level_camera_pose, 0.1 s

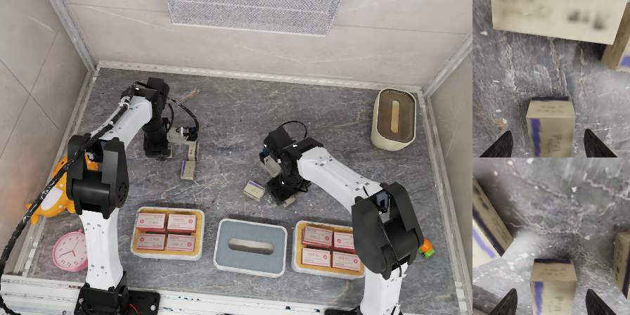R 155 884 334, 1 100 0, 83 0 56, 63. L -203 884 474, 1 100 2, 8 2 -100, 64. Camera 917, 2 89 45, 100 -2 0
R539721333501600500583500556063 L449721369501600502508502400064

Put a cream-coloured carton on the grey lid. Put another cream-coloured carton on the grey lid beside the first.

R539723333500600500583500556063 L449723368500600502508502400064
